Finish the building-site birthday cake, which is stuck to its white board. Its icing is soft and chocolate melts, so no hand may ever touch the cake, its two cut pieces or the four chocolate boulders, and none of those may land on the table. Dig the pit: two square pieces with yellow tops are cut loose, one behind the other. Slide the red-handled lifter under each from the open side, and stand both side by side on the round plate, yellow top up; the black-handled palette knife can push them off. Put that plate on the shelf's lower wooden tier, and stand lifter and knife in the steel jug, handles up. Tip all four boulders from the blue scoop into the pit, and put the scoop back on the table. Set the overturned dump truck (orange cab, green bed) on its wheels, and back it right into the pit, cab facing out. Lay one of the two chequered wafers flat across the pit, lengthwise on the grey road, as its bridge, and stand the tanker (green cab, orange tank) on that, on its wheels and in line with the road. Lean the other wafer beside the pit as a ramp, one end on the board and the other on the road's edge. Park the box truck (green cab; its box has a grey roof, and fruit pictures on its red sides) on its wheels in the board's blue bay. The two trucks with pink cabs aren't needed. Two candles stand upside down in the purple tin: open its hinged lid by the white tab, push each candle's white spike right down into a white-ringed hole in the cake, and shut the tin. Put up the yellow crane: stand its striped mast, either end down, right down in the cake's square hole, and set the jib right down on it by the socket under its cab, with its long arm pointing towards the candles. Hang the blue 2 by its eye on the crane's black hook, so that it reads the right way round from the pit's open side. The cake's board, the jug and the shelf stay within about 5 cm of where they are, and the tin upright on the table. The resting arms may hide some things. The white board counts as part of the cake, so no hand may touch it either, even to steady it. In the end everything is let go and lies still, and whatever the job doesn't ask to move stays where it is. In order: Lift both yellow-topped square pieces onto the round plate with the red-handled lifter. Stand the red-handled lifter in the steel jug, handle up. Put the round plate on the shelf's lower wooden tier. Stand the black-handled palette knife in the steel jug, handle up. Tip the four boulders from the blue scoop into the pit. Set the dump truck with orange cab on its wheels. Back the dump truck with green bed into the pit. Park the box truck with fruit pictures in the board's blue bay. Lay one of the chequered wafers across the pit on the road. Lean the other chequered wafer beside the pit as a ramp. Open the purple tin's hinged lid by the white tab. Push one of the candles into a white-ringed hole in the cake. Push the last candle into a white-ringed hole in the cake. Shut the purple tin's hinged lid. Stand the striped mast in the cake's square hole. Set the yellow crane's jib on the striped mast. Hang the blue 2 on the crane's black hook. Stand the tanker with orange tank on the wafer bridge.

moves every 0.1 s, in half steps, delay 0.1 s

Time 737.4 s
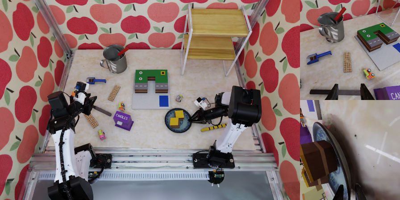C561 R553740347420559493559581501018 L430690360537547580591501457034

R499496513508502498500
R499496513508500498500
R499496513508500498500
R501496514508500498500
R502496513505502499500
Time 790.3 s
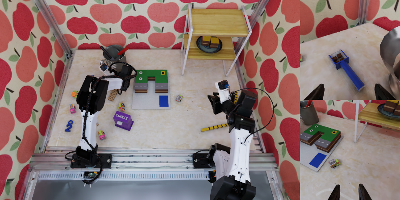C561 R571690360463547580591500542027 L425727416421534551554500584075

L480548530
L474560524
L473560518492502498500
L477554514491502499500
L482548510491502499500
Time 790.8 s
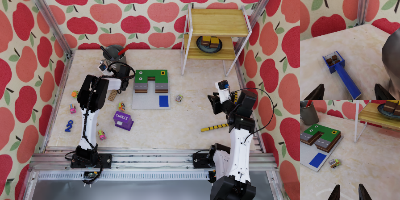C561 R571690360463547580591500542027 L422730419421532552554497584075

L483548509491502499500
L486544508492502498500
L483544509492502498500
L481544507492502498500
L481544507492502498500
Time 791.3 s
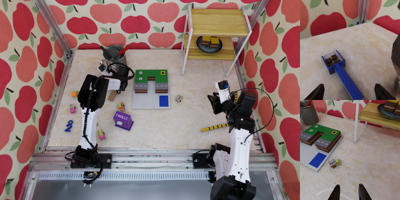C561 R571690360463547580591500542027 L420733420420532551553498584075

L485542505492502498500
L490538505494502499500
L492536505494502499500
L492536502494502499500
L492536502492502498500
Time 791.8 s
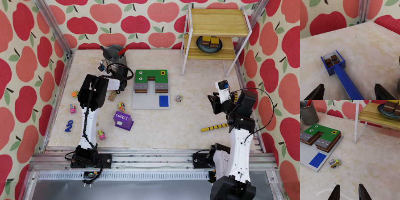C561 R571690360463547580591500542027 L419735420420533551553498585075

L492530502494502499500
L495518501
L499506502
hold
hold
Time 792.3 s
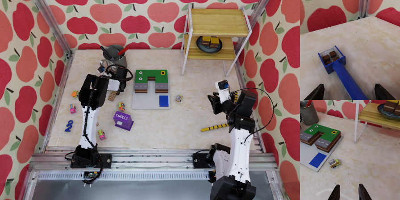C561 R571690360463547580591500542027 L418739421421535551554500584075

hold
hold
L501500498499500502495
L501500498499500502495
L501500498499500502495
L501500498500500500495
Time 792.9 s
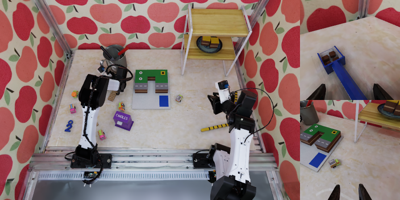C561 R571690360463547580591500542027 L418739421421535551554500584070

L501500498500500500495
L501500498500500500495
L501500498500500500495
L499500497500500500495
L498500499500500500495
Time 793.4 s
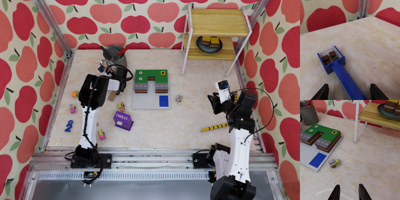C561 R571690360463547580591500542027 L418739421421535551554500584062

L498500499500500500495
L499500497500500500495
L501500498500500500495
L499500497499500502495
L498500499500500500495
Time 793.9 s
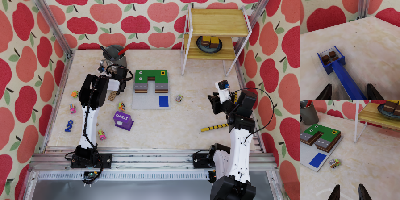C561 R571690360463547580591500542027 L418739421421534551554500584052

L498500499500500500495
L500500500500500500495
L500498500500500500495
L500498500500500500495
L500498500500500500495
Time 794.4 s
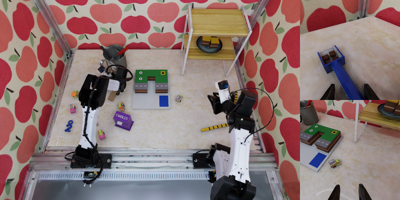C561 R571690360463547580591500542027 L418739421421534551554500584042

L500498500500500500495
L500498500500500500495
L500500500500500500495
L500498500500500500495
L500498500500500500495
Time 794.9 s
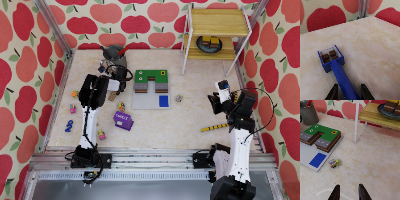C561 R571690360463547580591500542027 L418739421421534551554500584033

L500500500500500500495
L500500500500500500495
L500500500500500500495
L500500500500500500495
L500500500500500500495
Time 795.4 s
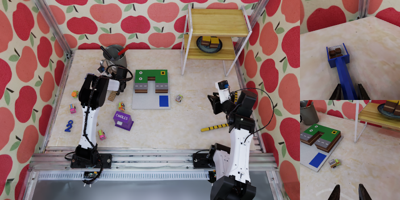C561 R571690360463547580591500542027 L418739421421534551554500584025

L500498500500500500495
L500500500500500500495
L500500500500500500495
L500500500500500500495
L500500500500500500495
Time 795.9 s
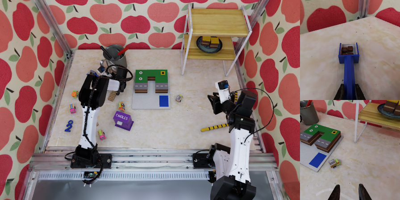C561 R571690360463547580591500542027 L418739421421534551554500584017

L500500500498500499495
L500500500500500500495
L500500500500500500509
hold
hold
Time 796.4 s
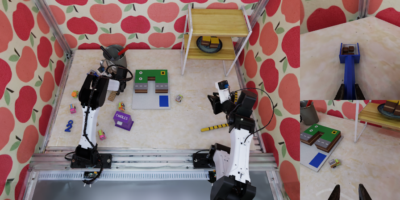C561 R571690360463547580591500542027 L418739421421534551554500584016

hold
L500500500500500500490
hold
L500500500500500500486
L500500500500500500486
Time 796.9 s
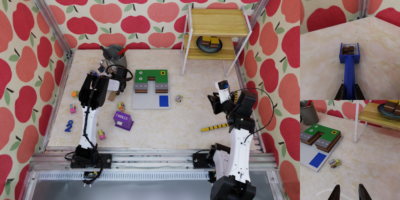C561 R571690360463547580591500542027 L418739421421534551554500584016

L500500500500500500486
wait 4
L502486497502502501490
L504474493505504503490
L505462484507506504490
L503448479509508505490
L516438470510510503490
L527428467512512503490
L541422459516516500490
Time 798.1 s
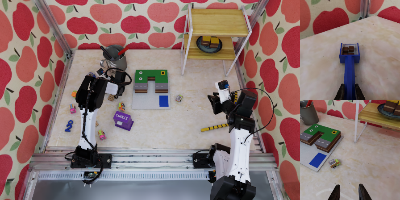C561 R571690360463547580591500542027 L417737414422533553557505582016

L545426452514516499490
L546434446512518500490
L549438450512518500490
L557446455510518499490
L566452460510520499490
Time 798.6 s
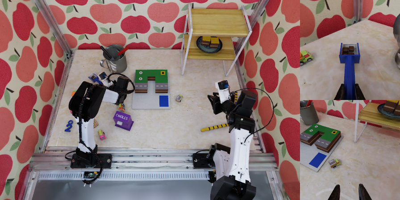C561 R571690360463547580591500542027 L426728401429532563567505574016

L576456467508522498490
L577462465507522500490
L553470478505514499490
L553470478507512500490
L558468477508514498490
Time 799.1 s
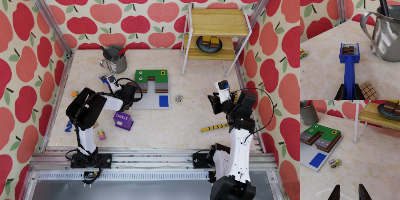C561 R571690360463547580591500542027 L441723395440532574579504562016

L547470480508510498490
L556468480509514496490
L561468481509516496490
L549472485509514496490
L562474486509518496490
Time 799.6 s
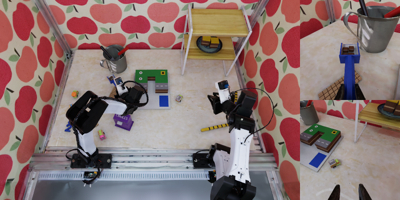C561 R571690360463547580591500542027 L453721391450532581586503552016

L569476490508522495490
L560476494509520494490
L573478495509524494490
L579478496507528492490
L569480497507524492490
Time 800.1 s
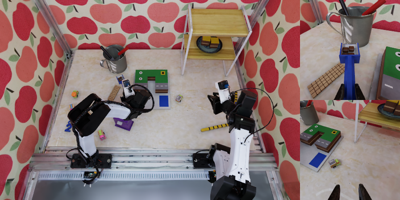C561 R571690360463547580591500542027 L464719388461531587592503540016

L578482495507526492490
L584484497506528494490
L569488497506524494490
L578494495503526495490
L584500497500528496490
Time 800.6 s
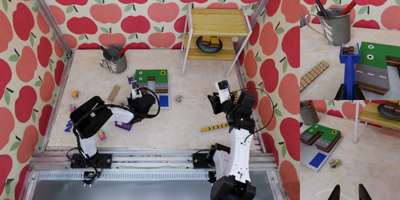C561 R571690360463547580591500542027 L477718386476530592597502525016

L571500498500522496490
L574498501500522493490
L571494503502520489490
L568494504502518489490
L564498502501518491490
